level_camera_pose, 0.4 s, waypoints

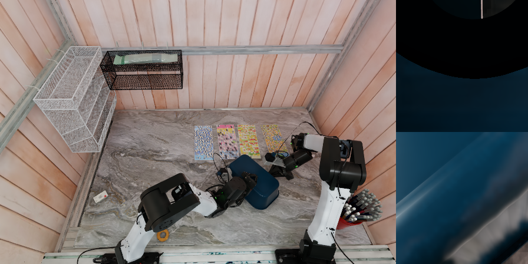R 313 858 440, -67 72 -16, -3 19 98, 0. L 211 828 388, 68 45 57, 36 -89 27, 90. Camera 874, 0 78 63, 100 1 0
R578714360433572484497519598000 L553707347568545557536411527090

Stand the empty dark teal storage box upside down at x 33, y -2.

R576714358432572485497518598000 L548706341570547554537412528091
